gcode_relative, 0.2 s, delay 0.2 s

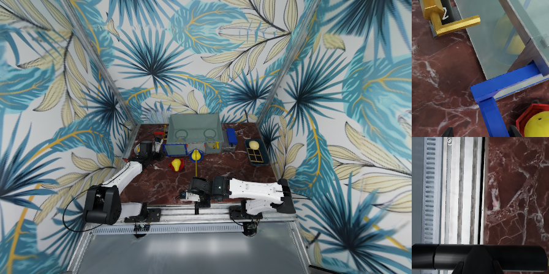R 45 -16 184, 1 38 -92, 100 3 2, 24. L 366 237 127, 67 -23 -71, -32 -95 1, 48. Camera -105 -34 923, 60 -4 -80, -3 -100 3

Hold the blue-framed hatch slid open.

T1 G91 G1 X0.5 Y0.2 Z0.1 A0.0 B0.0 C0.0 S0.0
T2 G91 G1 X0.0 Y0.0 Z0.0 A0.0 B0.0 C0.0 S47.5
